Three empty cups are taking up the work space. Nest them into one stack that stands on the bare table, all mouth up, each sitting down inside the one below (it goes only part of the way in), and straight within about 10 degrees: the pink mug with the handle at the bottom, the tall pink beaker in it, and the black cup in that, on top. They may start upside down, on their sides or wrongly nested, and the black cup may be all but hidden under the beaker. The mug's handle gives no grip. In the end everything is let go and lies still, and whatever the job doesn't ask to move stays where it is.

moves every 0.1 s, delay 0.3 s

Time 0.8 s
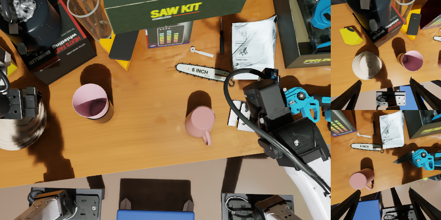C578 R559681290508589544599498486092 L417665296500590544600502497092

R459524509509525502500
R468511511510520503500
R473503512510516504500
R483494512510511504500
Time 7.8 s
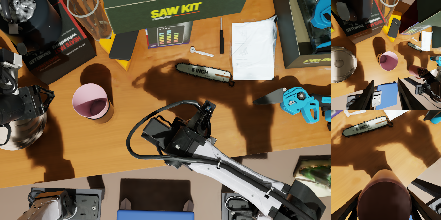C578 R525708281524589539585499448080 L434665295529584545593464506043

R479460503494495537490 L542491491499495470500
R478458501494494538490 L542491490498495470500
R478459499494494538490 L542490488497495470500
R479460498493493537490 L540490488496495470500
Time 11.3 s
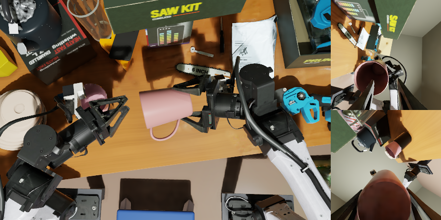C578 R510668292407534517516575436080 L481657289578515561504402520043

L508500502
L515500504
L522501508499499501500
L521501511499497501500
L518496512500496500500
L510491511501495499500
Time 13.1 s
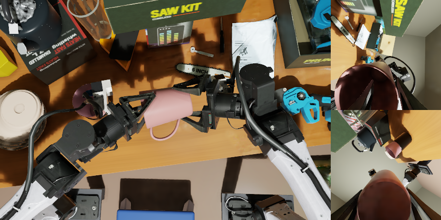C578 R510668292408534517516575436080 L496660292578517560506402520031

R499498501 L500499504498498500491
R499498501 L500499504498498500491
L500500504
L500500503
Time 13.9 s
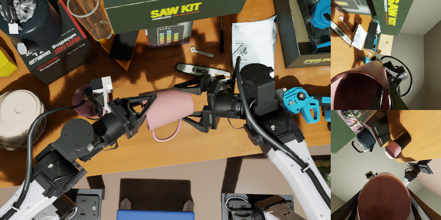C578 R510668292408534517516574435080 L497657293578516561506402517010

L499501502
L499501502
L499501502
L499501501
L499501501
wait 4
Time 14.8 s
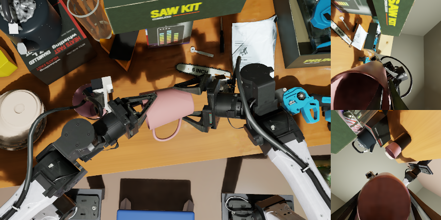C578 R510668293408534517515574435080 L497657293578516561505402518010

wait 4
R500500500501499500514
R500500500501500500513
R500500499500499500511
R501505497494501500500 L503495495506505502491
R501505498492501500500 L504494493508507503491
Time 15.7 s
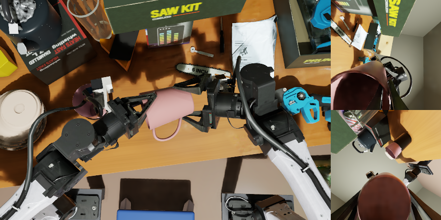C578 R510668293408534518515575435081 L497657293577516561505402519010

R501505498492501500500 L504494493508507504492
R501505498493501500500 L503496493507506504492
R501503499495501501500 L502496494506505503492
R514503503496500500500 L501496496505503502492
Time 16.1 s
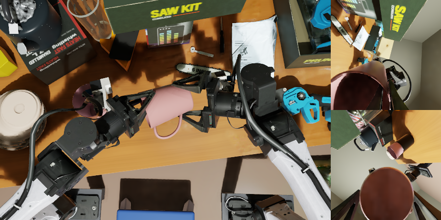C578 R510667293407533518516578440091 L496658295575518564501403526010

R528503507 L500497498504501501492
R547499511 L499506501500500507492
R556495512506498502500 L500515504496500512492
R553495503509496503500 L501520507493500519492
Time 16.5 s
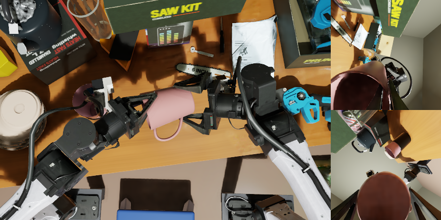C578 R512669292408535517516573433091 L497657293577516561504402521010

R546495495511494503500 L504516512494499522492
R532493492513493503500 L504516515495499524492
R523493497516494503500 L504519516495499525492
R512495501514494502500 L504520517495499526492
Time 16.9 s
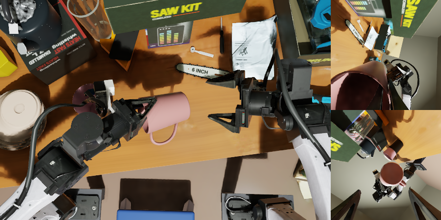C578 R531670293409538518513566426091 L497666293574535558521407529009

R506497503511496502500 L505521517495499527492
R502498504508497501500 L505522516496499528492
R502499504505498501500 L504523516496499528492
R502500504504499501500 L504524517496498529492
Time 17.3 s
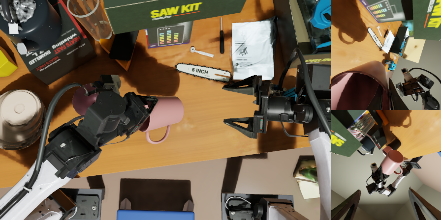C578 R539668290408535517515571431091 L497676296560562550548421539009

R502500504503499502500 L503525518496498529492
R501501503 L503526518495498529492
R500501502 L502526517495499529492
L503527518496499529492
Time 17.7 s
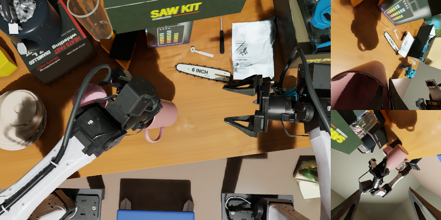C578 R539668290408534517516575435091 L498686298538583541571445545009

L503528517496499530492
L502529517496500530492
L502529518496500530492
L502527515499500523492
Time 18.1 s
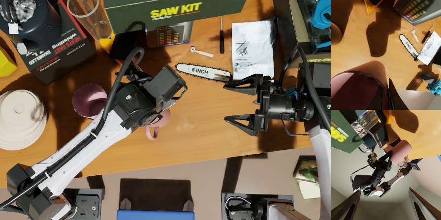C578 R539668291407533516515575436091 L498695301514594531583472548009

L502525513502500516492
L499517507504500511492
L498512505504500507492
L499508504504500506492
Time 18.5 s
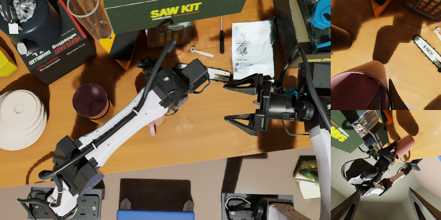C578 R539667291407533517515576437091 L500707305485597521587503549009

L497508502502499506492
L496507500502499507492
L497507500502499506492
L497507501502500506492
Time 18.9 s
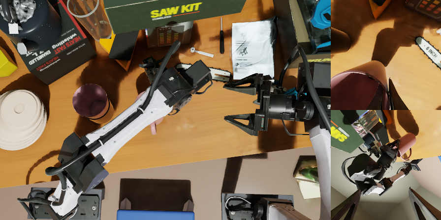C578 R539667291407533517515576437091 L500709306482596523587505548009

L497507500502500506492
L497507500501499506492
L498506500501499504492
L498503501
L500498501
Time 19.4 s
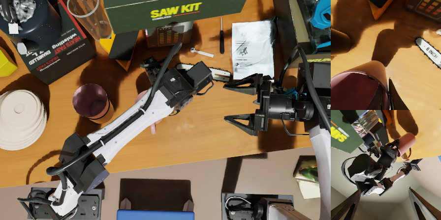C578 R539668291407533517515576437091 L500710306480595524588506548009

L500498500
hold
hold
L500502500
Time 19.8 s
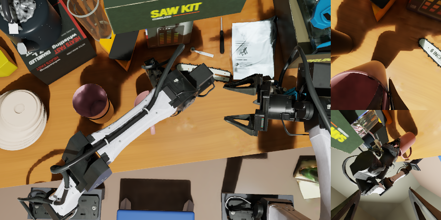C578 R539668291407533517515576436091 L499711306477594525587509548009

L500505500
L499506500501501499492
L499506500
L498503499
L499499500502501498492
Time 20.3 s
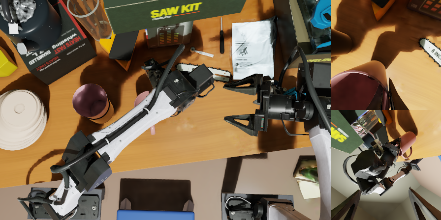C578 R539668291407533517515575436091 L499713306477594525587509549009

L499498501502501497492
L499497501503501497492
L500500500500500500492
L500500500500500500492
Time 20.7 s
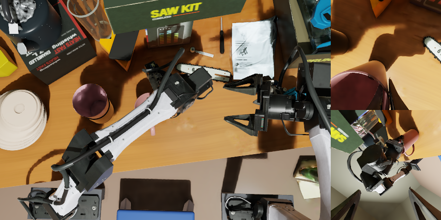C578 R539668291407533517515575436091 L499718306476594524587509549009

hold
L502500501
hold
L501499501500500500534
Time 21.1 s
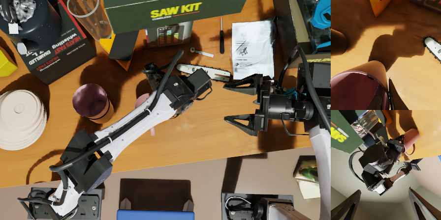C578 R539668291407533517515575436091 L499718306477594525587508549009

L501500501500500500534
L502500501500500499522
L502500501
hold
hold
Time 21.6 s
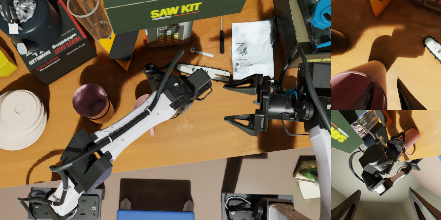C578 R539668291407533517515575436091 L499718306477594525587508549042

hold
hold
L500488500505500503500
L499475501511500506500
L493459501516503509500
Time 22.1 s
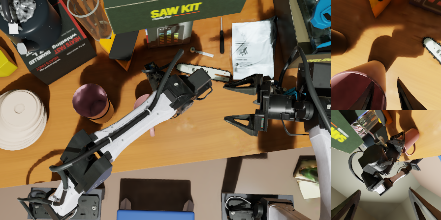C578 R539668291407533517515575436091 L499718306477594526587508549042

L485448503520505510500
L463444503515513507500
L443441502510520503500
L428446498502527503500
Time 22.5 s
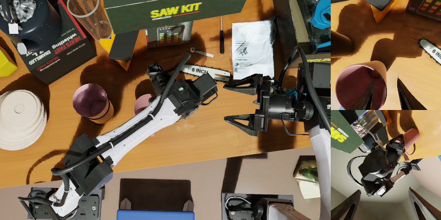C578 R539668291407533517515575436091 L499714305473591531587510548042

L418455498496531505500
L426469494492532506500
L440479491490533506500
L459487490491528504500
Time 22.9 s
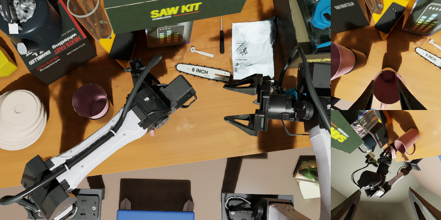C578 R539668291407533517515575436091 L483697306478586547594506533042

L471492491493523503500
L485497492495517501500
L493500493497511500500
L497501494498507499500
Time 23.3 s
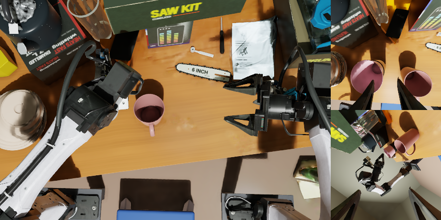C578 R539668291407533517515575436091 L465689306485587546599511511042

L496500495499503499500
L495499495
L495499495
L496498496
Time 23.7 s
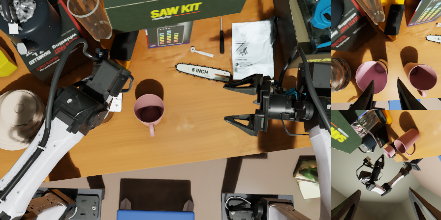C578 R539668291407533517515575436091 L462688305489589544599513498042

L498498498
hold
hold
hold
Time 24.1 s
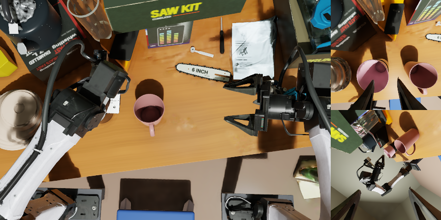C578 R539668291407533517515575436091 L461688304490589544599512496042

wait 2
L499510502
L498520503499500499500
L498529501
L499529499
L500526498
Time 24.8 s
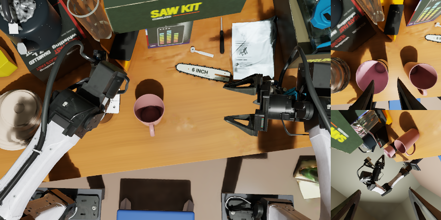C578 R539668291407533517515575436091 L461688304491589545599512496042

L499515498
L499511498
L500510499
L500511499
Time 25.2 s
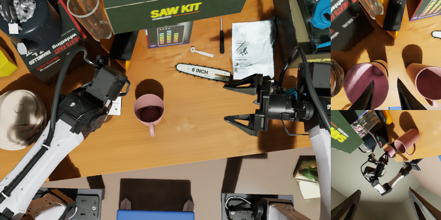C578 R539668291407533517515575436091 L461699305491590543599511496042

L500510499
L500509500
L500509500
L500509499
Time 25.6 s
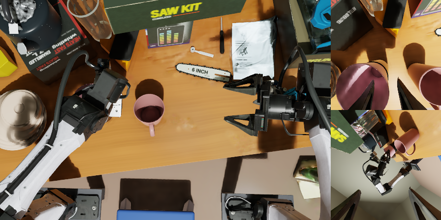C578 R539668291407533517515575436091 L460703305492590543599511496042

L500509499
L500506499
L500504499
hold
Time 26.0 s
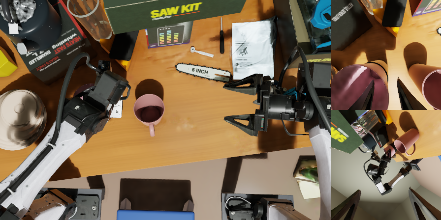C578 R539668291407533517515575436091 L460706305492590543599511496042

hold
hold
L501501500500500500460
L501501500500500500460
L501501500500500500483
